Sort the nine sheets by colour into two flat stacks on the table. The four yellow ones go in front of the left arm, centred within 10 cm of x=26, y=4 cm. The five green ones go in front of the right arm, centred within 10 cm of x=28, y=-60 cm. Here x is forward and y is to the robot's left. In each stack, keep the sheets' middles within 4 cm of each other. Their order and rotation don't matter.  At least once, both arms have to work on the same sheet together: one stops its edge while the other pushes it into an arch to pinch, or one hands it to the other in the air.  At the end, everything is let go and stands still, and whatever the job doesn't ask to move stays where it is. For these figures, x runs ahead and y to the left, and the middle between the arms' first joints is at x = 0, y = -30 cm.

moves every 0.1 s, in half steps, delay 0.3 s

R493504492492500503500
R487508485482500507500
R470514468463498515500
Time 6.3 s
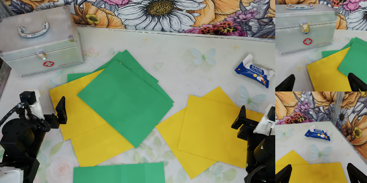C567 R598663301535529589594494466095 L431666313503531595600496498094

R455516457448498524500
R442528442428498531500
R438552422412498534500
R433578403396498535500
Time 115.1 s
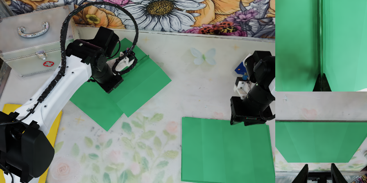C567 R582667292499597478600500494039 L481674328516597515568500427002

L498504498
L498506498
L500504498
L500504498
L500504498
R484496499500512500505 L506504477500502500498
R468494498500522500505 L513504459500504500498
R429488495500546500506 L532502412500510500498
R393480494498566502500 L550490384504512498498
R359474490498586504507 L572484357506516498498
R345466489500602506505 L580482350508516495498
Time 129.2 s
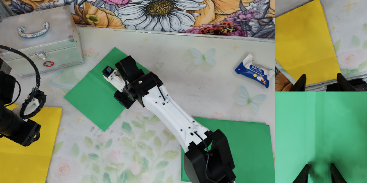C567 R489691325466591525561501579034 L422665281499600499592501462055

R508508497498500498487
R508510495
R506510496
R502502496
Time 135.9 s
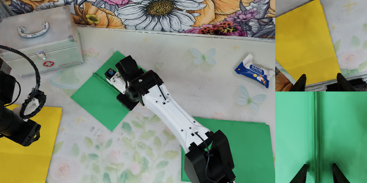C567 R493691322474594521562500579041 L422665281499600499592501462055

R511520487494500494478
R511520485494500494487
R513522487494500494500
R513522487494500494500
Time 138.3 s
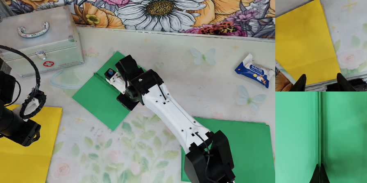C567 R493690321474595519561501579003 L422665281499600499592501462055

R498392504515502509499
R491402515519502513499
R487408521519502513499
R486408523521502515499
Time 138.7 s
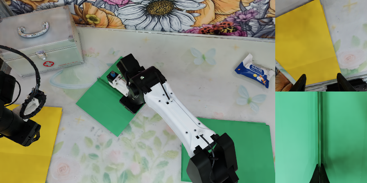C567 R497685315479597512561504579003 L422665281499600499592501462055

R486408523521502515499
R486410525521500515499
R486424523519500513499
R489452517513500509499
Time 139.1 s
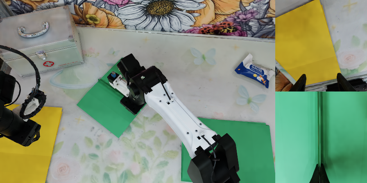C567 R498684314480597511561503579003 L422665281499600499592501462055

R491480511506500506499
R496500504
R498504502
R498504500
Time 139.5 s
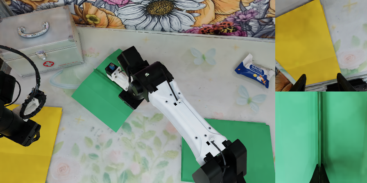C567 R496673317474595519561500579003 L422665281499600499592501462055

R498504500
R498504500
R500504500
R500506498
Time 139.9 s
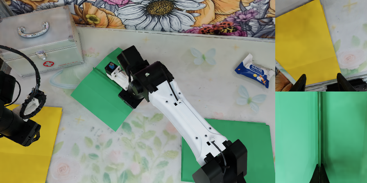C567 R496673317474594520561500579003 L422665281499600499592501462055

R500510496
R500510496
R502510498
R517510487498506498499
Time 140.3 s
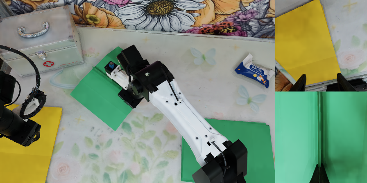C567 R496672317473594521561500579003 L422665281499600499592501462055

R532510474498514498499
R570506445498528498499
R596480435506542504499
R619464431514556505499
R626460441521564507499
R628472441519568507499
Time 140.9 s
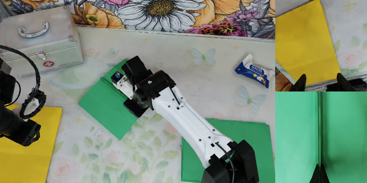C567 R503679308479597515566503575003 L422665281499600499592501462055

R632488434514568503499
R635496428512568501499
R639496424510568499499
R641496420510568499499
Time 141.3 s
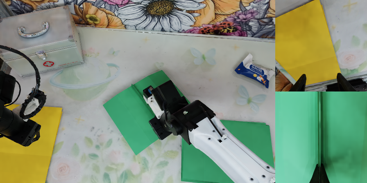C567 R524675292483596523584502554003 L422665281499600499592501462055

R644498415508568499499
R644504412506562498499
R644510408504556496499
R628530413500538494499
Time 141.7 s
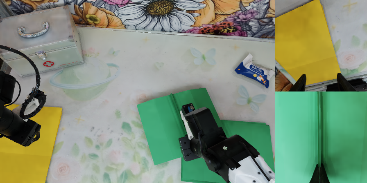C567 R546674277491595530597502524003 L422665281499600499592501462055

R614550416496524494499
R582570434494510494499
R551578454496498494499
R519560481500492496499
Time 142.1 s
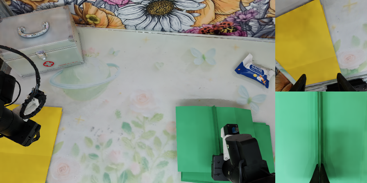C567 R568675264499593535600503495003 L422665281499600499592501462055

R504540500504490498499
R501518510506492500520
R503510508504496500520
R502508500500496498533
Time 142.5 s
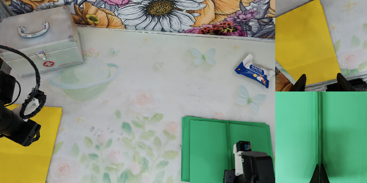C567 R577686256503595531600500491003 L422665281499600499592501462055

R502510494498496498519
R501492492498496498511
R501474492
R501434492
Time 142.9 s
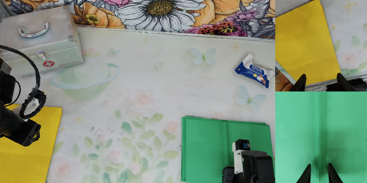C567 R577687258502594534600501492035 L422665281499600499592501462055

R502398496
R502400496
R503426484492500499500
R504472470484500497500
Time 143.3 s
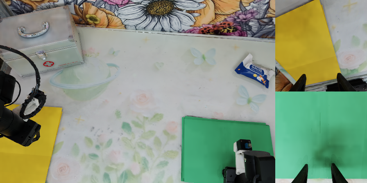C567 R577681258502593535600501493040 L422665281499600499592501462055

R504494470484500497500
R502500478490500499500
R503500486494500498500
R501498492
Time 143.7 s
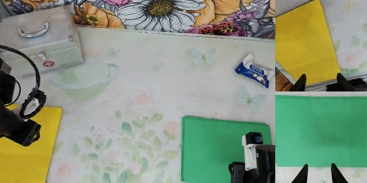C567 R577669259502593537600501493040 L422665281499600499592501462055

R502496496
R502494500
R502494502
hold
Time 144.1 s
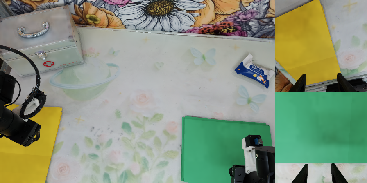C567 R577670257502594533600500493040 L422665281499600499592501462055

hold
hold
hold
hold
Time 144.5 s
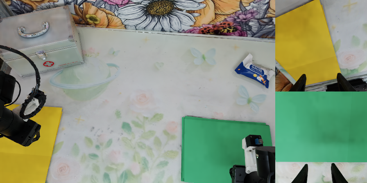C567 R577669257502594533600500493040 L422665281499600499592501462055

hold
hold
hold
hold
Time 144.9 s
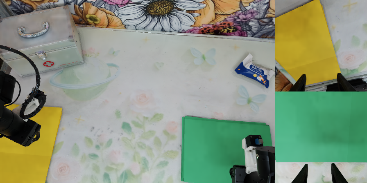C567 R577669257502594533600500494040 L422665281499600499592501462055

hold
hold
hold
hold
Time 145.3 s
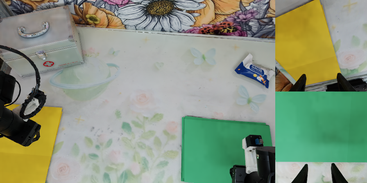C567 R577669257502594533600500494040 L422665281499600499592501462055

done
